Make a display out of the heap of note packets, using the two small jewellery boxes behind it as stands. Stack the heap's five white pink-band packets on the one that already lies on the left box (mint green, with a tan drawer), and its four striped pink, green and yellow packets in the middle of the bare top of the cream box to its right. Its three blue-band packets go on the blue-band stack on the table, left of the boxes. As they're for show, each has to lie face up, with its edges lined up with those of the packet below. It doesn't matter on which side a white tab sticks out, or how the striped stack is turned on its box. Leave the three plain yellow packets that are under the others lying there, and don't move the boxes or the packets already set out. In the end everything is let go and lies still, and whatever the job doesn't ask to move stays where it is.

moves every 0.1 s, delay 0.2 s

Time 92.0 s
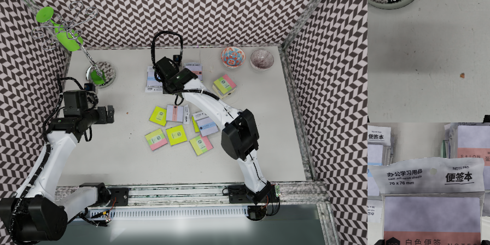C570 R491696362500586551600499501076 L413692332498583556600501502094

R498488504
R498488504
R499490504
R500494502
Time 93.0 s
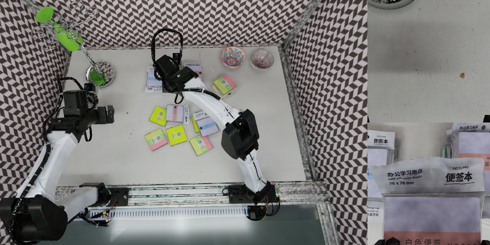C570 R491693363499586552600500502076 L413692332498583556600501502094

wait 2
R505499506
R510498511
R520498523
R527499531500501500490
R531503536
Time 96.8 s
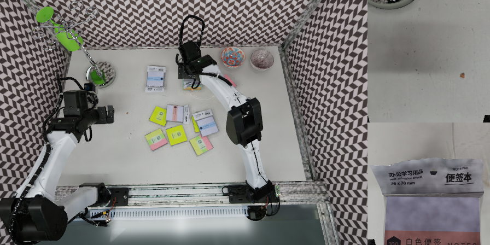C570 R509702384500586552600500499094 L413692332498583556600501502094

R499450476
R501469458
R504500443496498498500
R503503446500495500500
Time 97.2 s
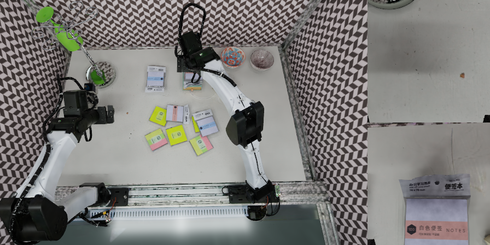C570 R508690381499584554600501499094 L413692332498583556600501502094

R498497461505482503500
R492492474508468505500
R485490482509456507500
R480490483509450507500
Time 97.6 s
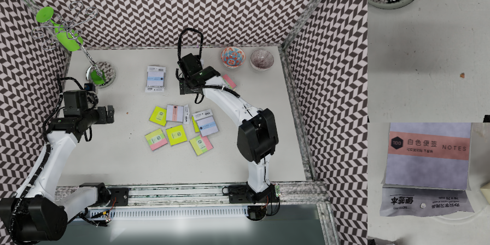C570 R511698362501589545600496505094 L413692332498583556600501502094

R479491484508447506500
R477492483508445506500
R475494480507443506500
R475495476506443506500
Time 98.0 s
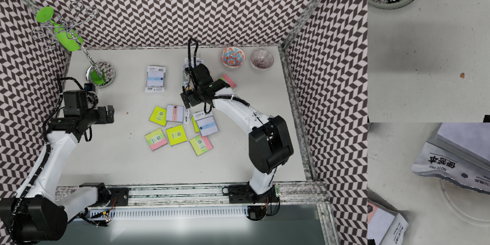C570 R508703353477589540586499551094 L413692332498583556600501502094

R476495475505444506500
R477498473504446505500
R481503474502452504500
R484504477501458503500
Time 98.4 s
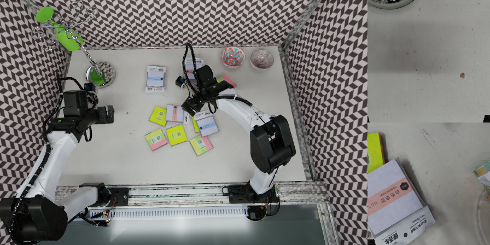C570 R502705348457587525550500587094 L413692332498583556600501502094

R488501482500468503500
R491497485500476504500
R494494489500485504500
R496493492499491504500
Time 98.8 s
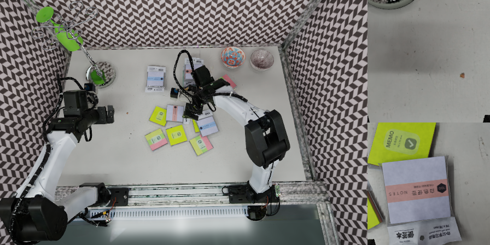C570 R498708342451587508514499599094 L413692332498583556600501502094

R497493495499494503500
R497493496498496503500
R497493496498497503500
R497493497498497503500
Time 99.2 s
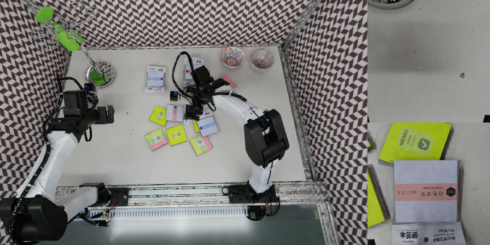C570 R498708341450586505506498600094 L413692332498583556600501502094

R498494497498498503500
R499496498
R500498499
hold
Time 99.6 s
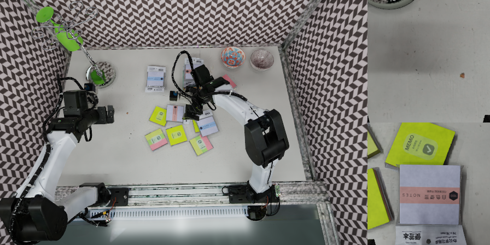C570 R497707340448585503504499600094 L413692332498583556600501502094

hold
hold
hold
hold
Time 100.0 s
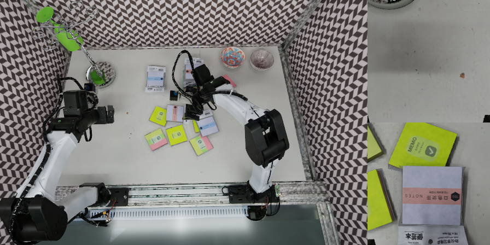C570 R497706340447585501503500600094 L413692332498583556600501502094

R495503501500501502500
R488505502500501505500
R478513503500501510500
R469521502500501514500
R473529500499501514500
R476531498499501513500
R482524500500501509500
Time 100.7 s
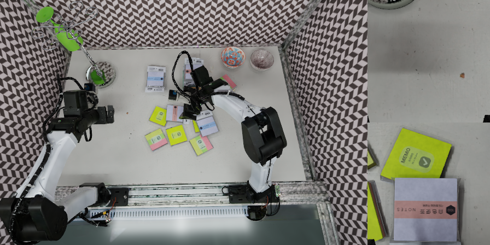C570 R493710341440580502504501600094 L413692332498583556600501502094

R486517501501501507500
R489511501502500505500
R491511498501500503500
R494509496
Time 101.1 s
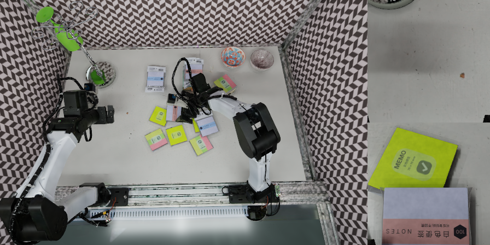C570 R489718341435576501505502600094 L413692332498583556600501502094

R495507495
R496506494
R497506494
R497506493
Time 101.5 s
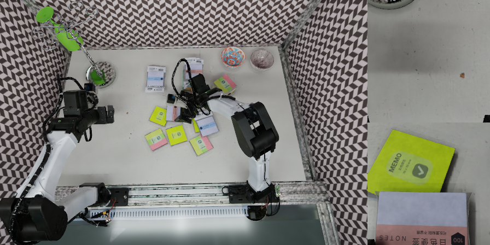C570 R488720342433575503505501600094 L413692332498583556600501502094

R497506493
R498505494
R499505495
R501505496
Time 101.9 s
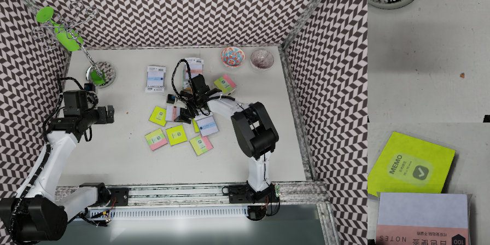C570 R487720342432573503505501600094 L413692332498583556600501502094

R502505496
R503505497
R503504497
R503504497
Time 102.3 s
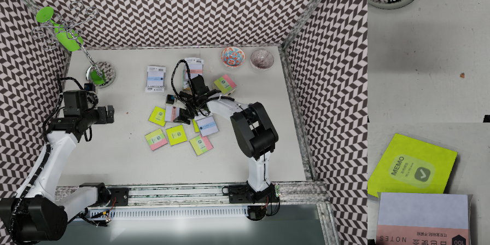C570 R486720342431573502505501600094 L413692332498583556600501502094

R503504497
R503504497
R503504498
R502503498
R502503498
R502503498
R502503498
R502503498
R502503498
R502503498
R502503498
R502503498
R502503498
R503495498
R505486498
R509467497
R512447500
R516444502503501495500
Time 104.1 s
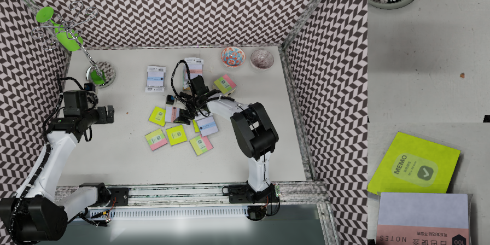C570 R487720340433574501505503600094 L413692332498583556600501502094

R516440507507502492500
R514454507508502492500
R514470506507503492500
R507478507506502497500
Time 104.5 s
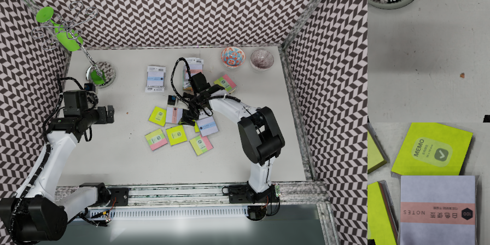C570 R493713336444583498506506600094 L413692332498583556600501502094

R500478510506501501500
R496474513507501505500
R494473514507500507500
R492472515508500508500
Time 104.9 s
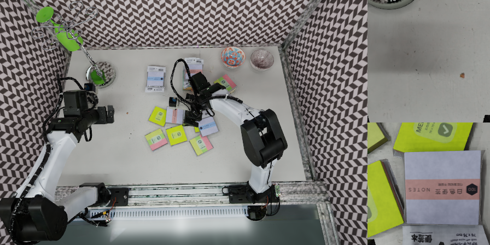C570 R498714334453588498508506599094 L413692332498583556600501502094

R491471515508500508500
R491472515507500508500
R491476513506500507500
R493485509504500506500
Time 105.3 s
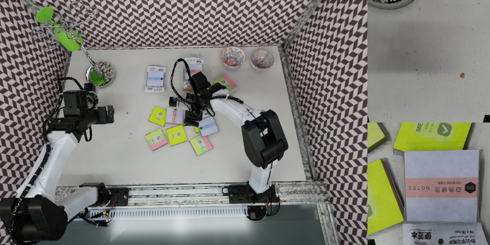C570 R498712335453588500508504600094 L413692332498583556600501502094

R497495503501500503500
hold
R501502500
R502503500
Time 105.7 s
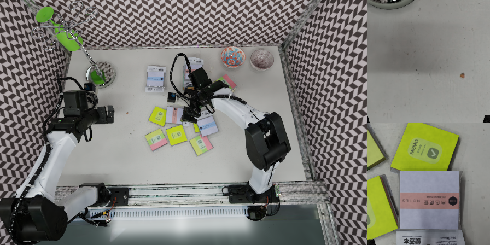C570 R495706338448585504507500600094 L413692332498583556600501502094

R501503500
R501503500
R501503500
R501503500
R500502500
R500503500
R500502499
R495505500500500502500
R489507500500500504500
R479516500501500509500
R472526498500500513500
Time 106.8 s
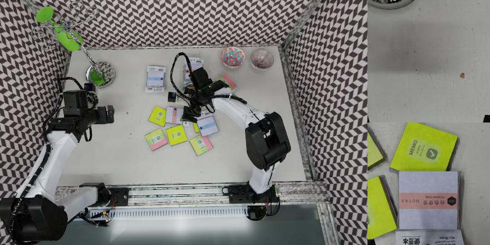C570 R495706338447584505507499600094 L413692332498583556600501502094

R475535497499500512500
R477536498500499511500
R483528500501499508500
R488521501501500506500
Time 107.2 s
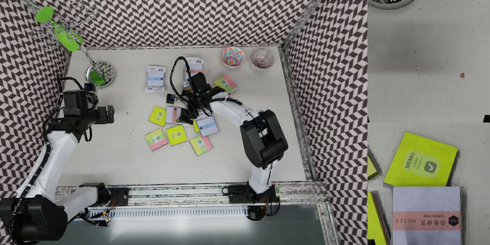C570 R490713338439579506508499600094 L413692332498583556600501502094

R490517500500500504500
R493517497
R495516495
R496514493
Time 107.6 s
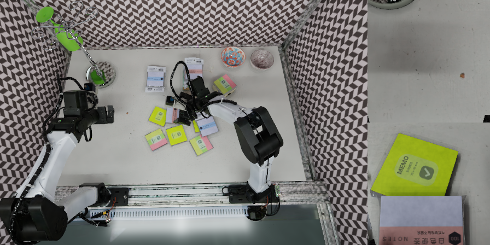C570 R487717340434575508508497600094 L413692332498583556600501502094

R497511493
R497511492
R498511492
R498511492
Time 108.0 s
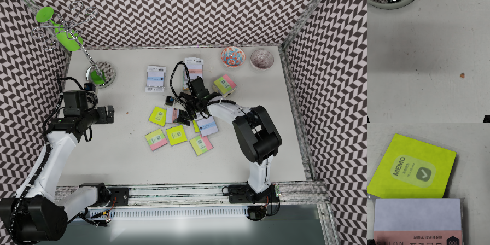C570 R487718341434574508508497600094 L413692332498583556600501502094

R498510492
R499507495
R501506496
R501506497
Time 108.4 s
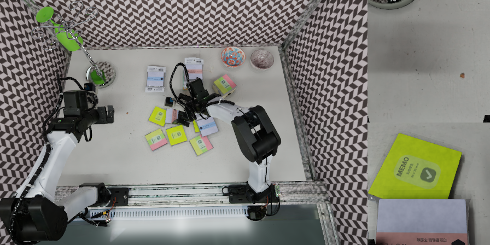C570 R486719339433574507508498600094 L413692332498583556600501502094

R502502500
R501497502
R501497502
R501497502
